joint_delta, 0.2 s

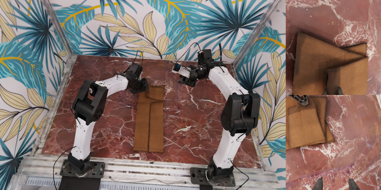R joints 8 114 97 -45 -26 -65, 469 -163 145, 34 49 -80, 94 -25 24, 34. L joints -26 123 88 -21 16 -38, 458 30 51, 35 -48 -80, 3 -85 52, 11. Camera -126 31 884, 54 1 -84, 5 -100 2

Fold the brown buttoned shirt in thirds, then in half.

R500505500499502500501 L500501508497497504489
